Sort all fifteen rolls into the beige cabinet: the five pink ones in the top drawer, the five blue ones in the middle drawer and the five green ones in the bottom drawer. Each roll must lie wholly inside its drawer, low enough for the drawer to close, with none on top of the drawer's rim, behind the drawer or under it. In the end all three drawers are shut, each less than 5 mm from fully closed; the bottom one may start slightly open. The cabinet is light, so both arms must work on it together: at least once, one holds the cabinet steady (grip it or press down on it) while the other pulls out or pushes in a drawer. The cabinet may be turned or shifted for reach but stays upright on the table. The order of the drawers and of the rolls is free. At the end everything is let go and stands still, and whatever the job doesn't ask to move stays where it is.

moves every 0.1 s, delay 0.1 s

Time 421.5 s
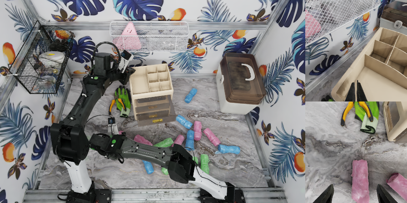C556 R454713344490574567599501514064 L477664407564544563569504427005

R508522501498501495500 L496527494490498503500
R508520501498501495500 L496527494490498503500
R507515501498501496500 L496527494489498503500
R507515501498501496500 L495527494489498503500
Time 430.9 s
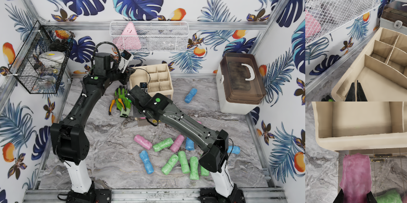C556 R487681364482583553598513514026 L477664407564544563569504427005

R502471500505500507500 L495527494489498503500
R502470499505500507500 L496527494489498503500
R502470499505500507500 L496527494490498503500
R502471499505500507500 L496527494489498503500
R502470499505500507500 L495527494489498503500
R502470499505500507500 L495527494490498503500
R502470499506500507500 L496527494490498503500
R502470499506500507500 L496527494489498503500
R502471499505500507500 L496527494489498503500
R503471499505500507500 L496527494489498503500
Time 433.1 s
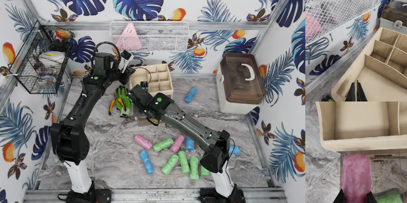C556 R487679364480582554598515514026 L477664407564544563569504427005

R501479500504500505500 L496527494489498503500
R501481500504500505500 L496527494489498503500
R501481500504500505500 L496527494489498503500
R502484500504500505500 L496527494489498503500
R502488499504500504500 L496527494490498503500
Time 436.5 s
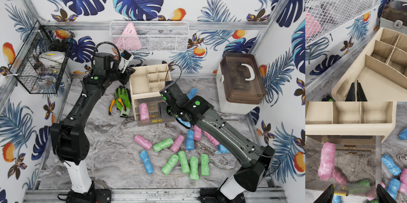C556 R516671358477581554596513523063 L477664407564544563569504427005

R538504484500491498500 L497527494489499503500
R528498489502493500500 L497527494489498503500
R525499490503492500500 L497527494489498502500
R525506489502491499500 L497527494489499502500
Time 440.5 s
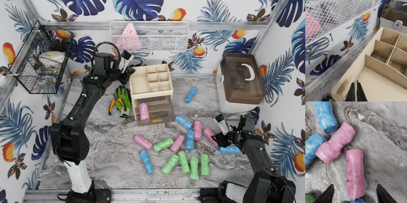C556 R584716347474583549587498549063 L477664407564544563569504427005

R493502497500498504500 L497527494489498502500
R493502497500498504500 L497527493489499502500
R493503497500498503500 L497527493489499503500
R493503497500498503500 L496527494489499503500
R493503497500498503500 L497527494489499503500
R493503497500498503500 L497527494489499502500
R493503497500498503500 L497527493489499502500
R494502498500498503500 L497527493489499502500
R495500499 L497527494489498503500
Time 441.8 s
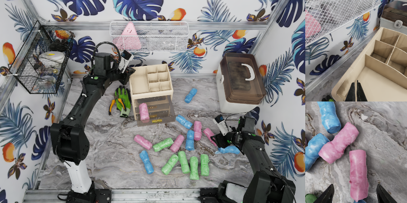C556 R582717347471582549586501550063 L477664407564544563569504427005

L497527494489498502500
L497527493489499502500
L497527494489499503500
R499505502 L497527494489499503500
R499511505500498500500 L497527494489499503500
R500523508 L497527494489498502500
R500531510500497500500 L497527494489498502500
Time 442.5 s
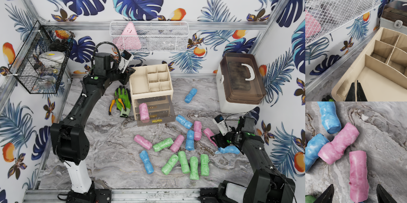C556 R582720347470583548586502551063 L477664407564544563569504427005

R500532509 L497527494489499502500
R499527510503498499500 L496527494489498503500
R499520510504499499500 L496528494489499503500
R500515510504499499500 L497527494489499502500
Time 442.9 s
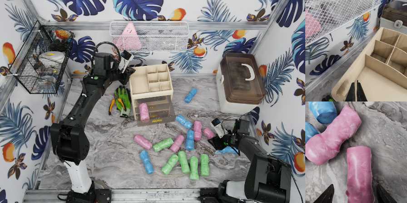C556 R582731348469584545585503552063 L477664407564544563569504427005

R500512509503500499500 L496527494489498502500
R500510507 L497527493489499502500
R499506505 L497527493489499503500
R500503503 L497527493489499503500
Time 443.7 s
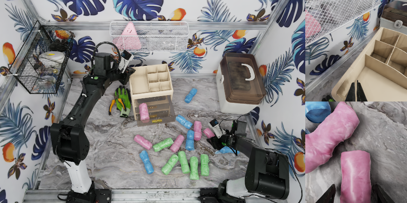C556 R582734350469582548585501553057 L477664407564544563569504427005

R499502499499500500490 L497527494489498503500
R499503499499501500490 L497528494489498503500
R499503499499501500490 L497527494489499503500
R500502499499501500490 L496527494489498502500
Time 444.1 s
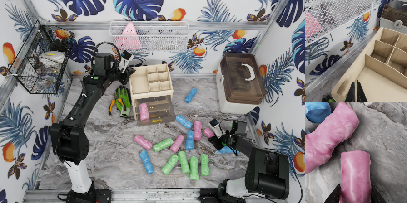C556 R582734350469582548585501553040 L477664407564544563569504427005

R500502499499500500490 L496527494489498502500
R500502499499500500490 L497527493489499503500
R500502499499501500490 L497527494489499503500
R500502499499501500490 L497527494489499502500
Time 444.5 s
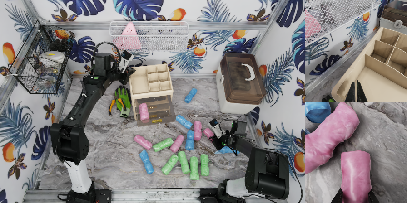C556 R582734350469582548585501553029 L477664407564544563569504427005

R500502499499501500490 L497527494489498502500
R500502499499501500490 L497527494489499502500
R500502499499501500495 L497527494489499503500
R500502499499500500495 L497527494489499503500
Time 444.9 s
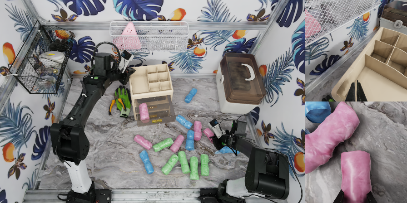C556 R582734350469582548585501553026 L477664407564544563569504427005

R500496499499500500495 L497527493489499503500
R500491499499500500505 L497527494489498502500
R497474500499501500500 L497527494489498502500
R494457501500502499500 L497527494489499502500
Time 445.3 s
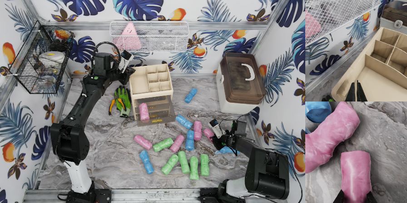C556 R581734349469583546584502554026 L477664407564544563569504427005

R485440507501504497500 L496527494489499503500
R478433510500506496500 L496527494489498503500
R471437509497509496500 L497527494489499503500
R470443507495513495500 L497527494489499502500
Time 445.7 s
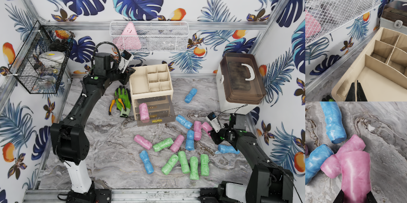C556 R572714354470582550583497555026 L477664407564544563569504427005

R471446506494516495500 L497527494489498502500
R473445508495518494500 L497527493489499502500
R475443511497520493500 L497527493489499503500
R475446512497520492500 L497527494489499503500
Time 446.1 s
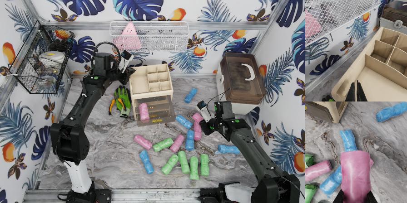C556 R557696357477584549586495550027 L477664407564544563569504427005

R475451512497521492500 L497527493489499503500
R475452512499522492500 L497527494489499502500
R472455512501522492500 L497527494489498502500
R469456511503522492500 L497527493489499502500
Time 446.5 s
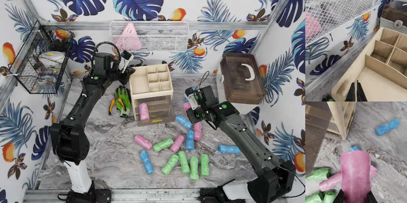C556 R542681362487586550591491541027 L477664407564544563569504427005

R471466510504521492500 L497527494489499503500
R475474508505519493500 L497527494489499503500
R480480507506518493500 L497527493489499503500
R493485506505515494500 L497527493489499502500
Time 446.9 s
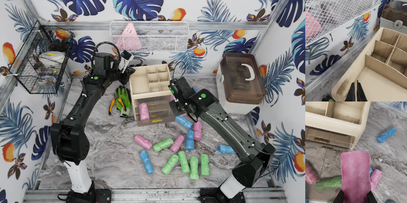C556 R526673364496585552594485530027 L477664407564544563569504427005

R492486507506513495500 L497527494489499502500
R492487507506512495500 L497527493489499502500
R488486509507511496500 L497527494489499503500
R487488508507509496500 L497528494489498503500
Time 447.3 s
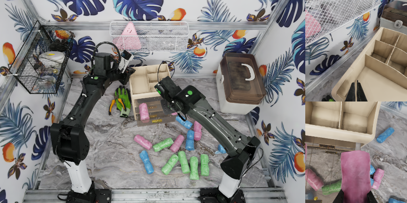C556 R519672365502584554596482524027 L477664407564544563569504427005

R494493508507509496500 L497527494489498503500
R500495509506508496500 L497527494489499502500
R503496510506507497500 L496527494489498502500
R503494510506506497500 L496527494489499502500
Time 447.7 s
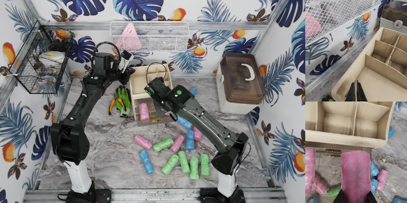C556 R515673366506584554596480520027 L477664407564544563569504427005

R504494509507506498500 L497527493489499503500
R504495509507505498500 L497527493489499503500
R505497509506504498500 L497527494489499503500
R505499509506504498500 L497527494489499502500
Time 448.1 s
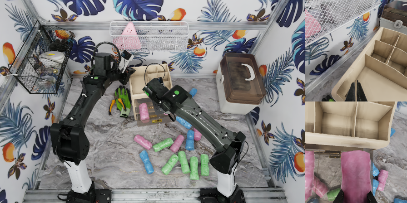C556 R515675366507583555596480519027 L477664407564544563569504427005

R506497508506504498500 L497527493489499502500
R506494508506504499500 L497527493489499502500
R506490507507504499500 L497527494489498503500
R506489507507504499500 L497527494489498503500
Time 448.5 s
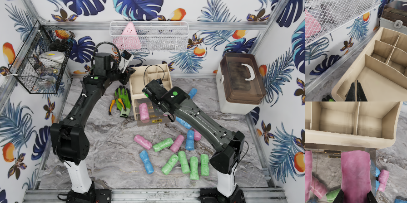C556 R514677367507584554596479519027 L477664407564544563569504427005

R507489507506504499500 L497527494489499503500
R507489507506504499500 L496527494489498502500
R507488506506504499500 L496527494489498502500
R507488506506504499500 L497527494489499502500
R507489506506504499500 L497527494489499503500
R507489506506504499500 L497527493489499503500
R507489507506504499500 L497527494489499502500
R507489506506504499500 L497527494489498502500
R507489506506504499500 L497527494489499502500
R507489507506504499500 L497527493489499503500
R507489506506504499500 L497527494489499503500
R507489506506504499500 L497527494489499503500
R507489506506504499505 L497527494489498502500
R507489506506504499500 L497527494489498502500
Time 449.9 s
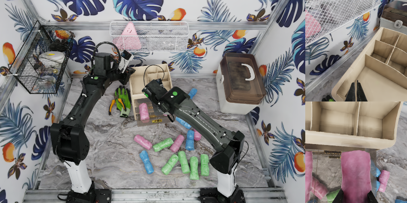C556 R514677367507584554596479519028 L477664407564544563569504427005

R507489506506504499500 L497527494489499502500
R506489506506503499500 L496527494489499503500
R505490505505502499500 L497527494489499503500
R504492503503501500500 L497527493489499502500
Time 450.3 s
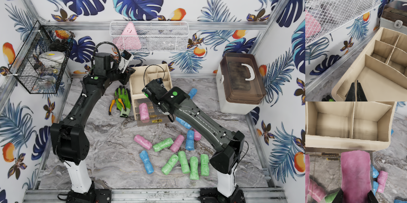C556 R515676368510582557596477516029 L477664407564544563569504427005

R503493502 L497527493489499502500
R502493501 L497527494489499502500
R502493501 L497527494489499503500
R503497501 L497527494489498503500
R504500501 L497527494489498503500
R504508501 L497527494489499502500
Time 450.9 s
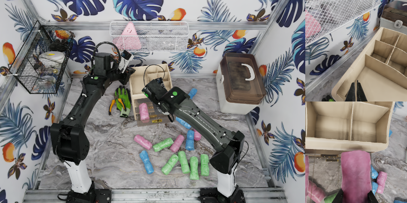C556 R515677368510581557596477516029 L477664407564544563569504427005

R504511500 L496527494489498502500
R502511502503500502500 L496527494489498503500
R501509504504500503500 L497527494489499503500
R500505506504500503500 L496527494489499502500
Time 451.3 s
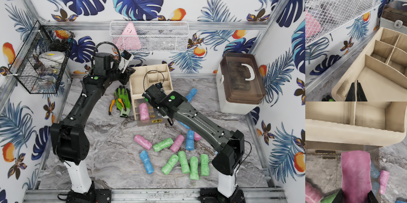C556 R516684367512582556596475516029 L477664407564544563569504427005

R500502507504500503500 L497527494489499502500
R501500504 L497527494489499502500
R503499502 L497527494489498503500
R504498500500500499514 L497527494489498503500
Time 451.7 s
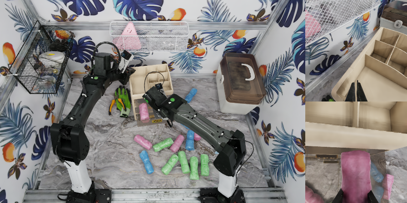C556 R515686369509580559596478515029 L477664407564544563569504427005

R505498499500500499512 L497527494489498503500
R505498499500500499507 L496527494489498502500
R504499498 L496527494489498502500
R504499498 L496527494489498503500
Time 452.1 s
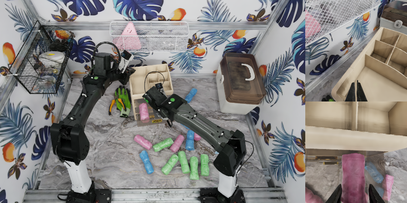C556 R515686369510580559596478514040 L477664407564544563569504427005

R504499498 L496527494489498502500
R503493497 L496527494489498502500
R502488496 L496527494489498503500
R500476495 L497527494489499503500
R498464494 L496527494489499502500
R505466496 L496527494489498502500
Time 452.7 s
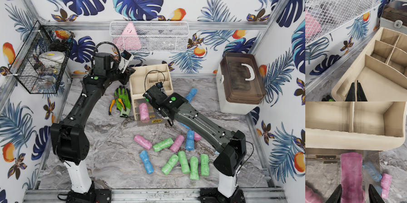C556 R516681369510580560597478514040 L477664407564544563569504427005

R512481494498501499500 L497527494489498502500
R528499491495502497513 L497527494489499503500
R538497490496503499513 L497527494489499503500
R541493491497503501507 L497527494489499502500
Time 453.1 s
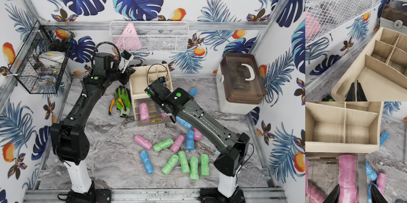C556 R521674368511580560597478511052 L477664407564544563569504427005

R541492491499503504500 L497527494489498502500
R538498491499501505500 L497527494489498502500
R537506491498501505500 L497527494489499503500
R532514493499502506500 L496527494489498503500
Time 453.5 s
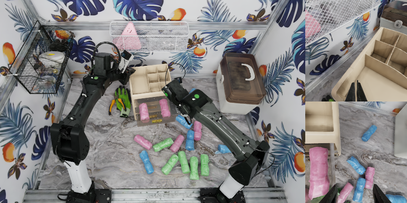C556 R537673365514580558598480504053 L477664407564544563569504427005

R526520494500502507500 L497527494489498502500
R523525494500501508500 L497527494489499502500
R518528496501502508500 L496527494489498503500
R514530498502502509500 L496527494489498503500
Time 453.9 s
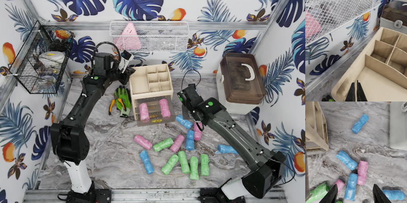C556 R548680361515582556598483499053 L477664407564544563569504427005

R510532499502502509500 L497527494489499502500
R509534500503502509500 L496527494489498502500
R508533500503502509500 L497527494489499502500
R508533500503503509500 L497527494489499503500
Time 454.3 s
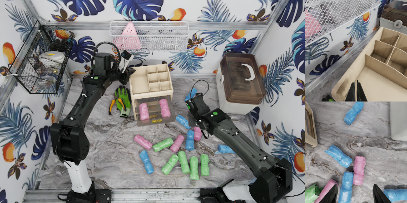C556 R556693358515583554599486494053 L477664407564544563569504427005

R508531502504503510500 L497527494489499503500
R508530503504503509500 L497527494489499503500
R507526503504502509500 L497527494489499502500
R502516505504501508500 L497527494489498502500
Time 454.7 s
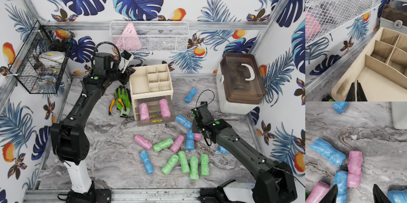C556 R563707355515584553599491487053 L477664407564544563569504427005

R498512507504500507500 L497527494489499502500
R496510508504499506500 L497527494489499503500
R497512506503499506500 L497527494489499502500
R498511505502499505500 L497527494489499502500
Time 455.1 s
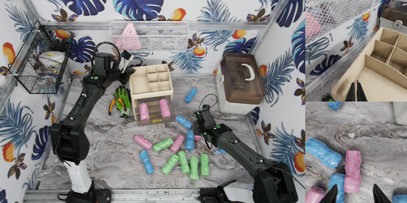C556 R564712355513583555599494485053 L477664407564544563569504427005

R497509505502498504500 L497527494489499502500
R495505505501498504500 L497527494489498503500
R495506504501498503500 L497528494489498503500
R495508504500498503500 L497527494489498503500
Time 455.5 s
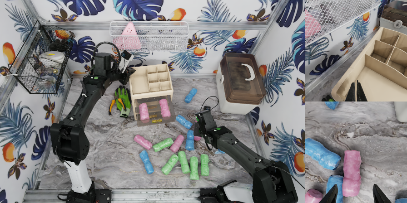C556 R565714356512582556599497484053 L477664407564544563569504427005

R495511503500498502500 L496527494489498502500
R495512503499497502500 L496527494489498502500
R495511503499498502500 L496527494489498503500
R496509503498498502500 L496527494489499502500
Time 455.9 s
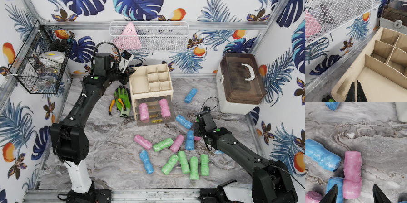C556 R565716356511581557599497484053 L477664407564544563569504427005

R496506502498498502500 L496527494489498502500
R496506502498497502500 L496527494489498503500
R495506502498497502500 L497527494489499503500
R495505502498497502500 L497527494489499502500
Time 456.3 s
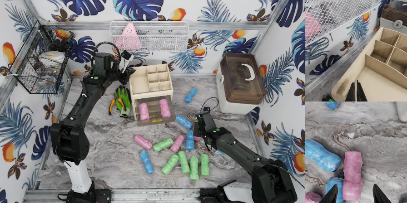C556 R565716356511581557599498484053 L477664407564544563569504427005

R495506501498497501500 L497527494489499502500
R496506501498497501500 L497527494489499502500
R496506501498497501500 L497527494489499503500
R496506501498497501500 L497527494489498503500
R496506501498498501500 L497527494489498503500
R496506501498498501500 L497527494489499502500
R496505501 L496527494489498502500
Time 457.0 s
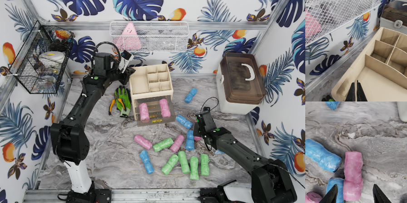C556 R565716357511582557599497484053 L477664407564544563569504427005

R496504501 L496527494489498503500
R496503501 L497527494489499503500
R496503501 L496527494489499502500
R496503501 L496527494489498502500
R496503501 L497527494489499502500
R496503501 L497527494489499503500
R497502501 L497527494489499503500
R498500501 L497527494489499503500
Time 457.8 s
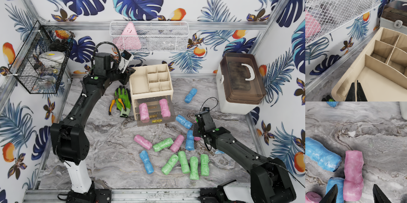C556 R564717356510582556599498485053 L477664407564544563569504427005

R498499502 L497527494489499502500
R499499501 L497527494489499502500
L497527494489499502500
L497528494489498503500
R499504505501500500507 L497527494489498503500
R499509509501502500507 L497527494489499503500
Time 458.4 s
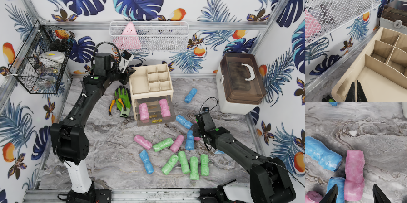C556 R564718357510583556599498486056 L477664407564544563569504427005

R499520513500503500500 L496527494489498502500
R500527516500504500500 L496527494489498502500
R501529514502504500500 L497527494489499502500
R502527510503504501500 L497527494489499502500
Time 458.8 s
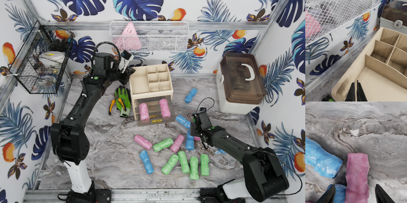C556 R563726360511584553599497485059 L477664407564544563569504427005

R503521507504504501500 L497527494489499502500
R503516508504504501500 L497527494489499503500
R503513506503503501500 L497528494489498503500
R504513502501503500500 L497527494489498503500
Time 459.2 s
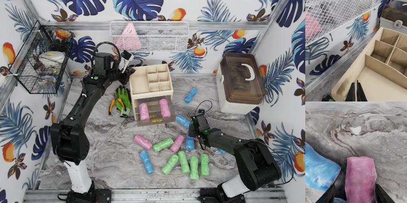C556 R562732362510582556599499484059 L477664407564544563569504427005

R505510498 L497527494489499502500
R505509496498503499500 L496527494489498502500
R506508495498503499495 L496527494489498502500
R506507494498503499495 L497527494489499503500
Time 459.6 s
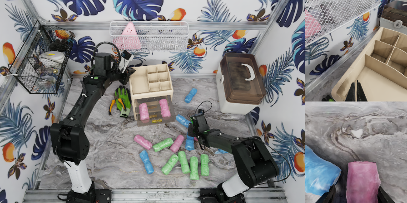C556 R562733363509581557599500484058 L477664407564544563569504427005

R506507494498502499490 L497527494489499503500
R506507494497502499490 L497527494489499502500
R506507493497503499490 L497527494489498502500
R505507493497502498490 L497527494489499502500
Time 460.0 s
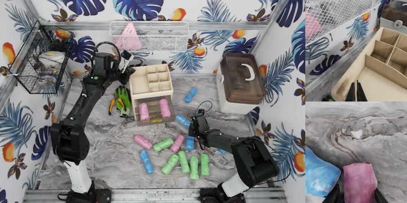C556 R562733364509581558599500484045 L477664407564544563569504427005

R505507493497502498490 L497527494489499503500
R505507493497502499490 L497527494489499503500
R505507493497502499490 L497527494489499503500
R505507493497502499490 L497527494489499502500
